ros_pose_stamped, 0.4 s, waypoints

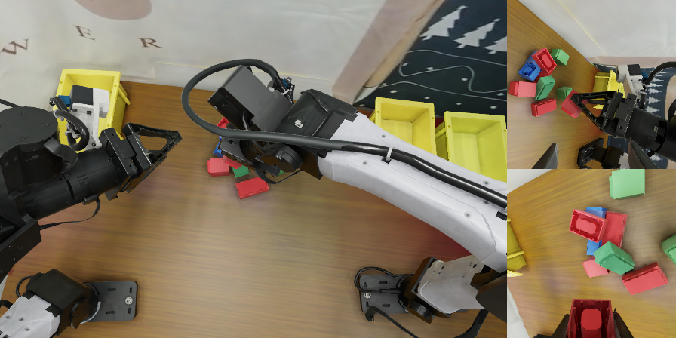R 250 12 145, 23 32 -92, -34 -86 -39, 31. L 221 116 243, 49 -70 -52, 14 -53 84, 55. Camera 49 -2 728, 27 -2 -96, -2 -100 1
right_pose: {position: {x: 0.2497, y: 0.0116, z: 0.1448}, orientation: {x: -0.960, y: 0.193, z: -0.081, w: 0.185}}
right_gripper: {position: 0.0314}
left_pose: {position: {x: 0.2208, y: 0.1158, z: 0.2431}, orientation: {x: 0.852, y: 0.185, z: 0.191, w: 0.450}}
left_gripper: {position: 0.0546}

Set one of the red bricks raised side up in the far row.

right_pose: {position: {x: 0.2541, y: 0.0401, z: 0.1840}, orientation: {x: -0.919, y: 0.308, z: 0.082, w: 0.231}}
right_gripper: {position: 0.0000}
left_pose: {position: {x: 0.2253, y: 0.1100, z: 0.2277}, orientation: {x: 0.853, y: 0.193, z: 0.186, w: 0.447}}
left_gripper: {position: 0.0539}
